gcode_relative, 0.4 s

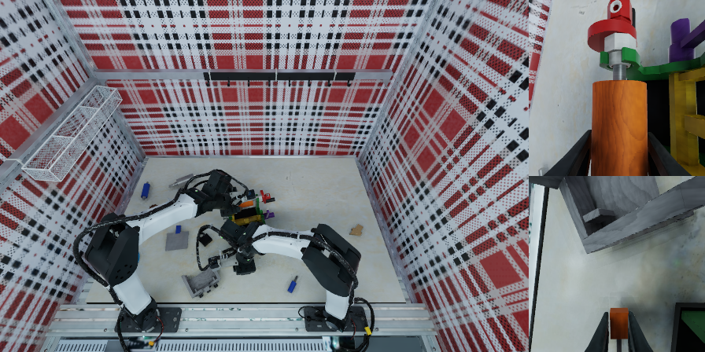R 152 20 38, -10 28 -96, 97 25 -3, 16. L 380 28 121, 47 -42 -77, -88 -22 -42, 48. Camera -124 -71 879, 65 0 -76, 0 -100 0

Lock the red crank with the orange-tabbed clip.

T1 G91 G1 X14.2 Y-36.0 Z39.5 A0.4 B-0.1 C-5.3 S0.0
T2 G91 G1 X0.0 Y0.0 Z0.0 A0.0 B0.0 C0.0 S2.6
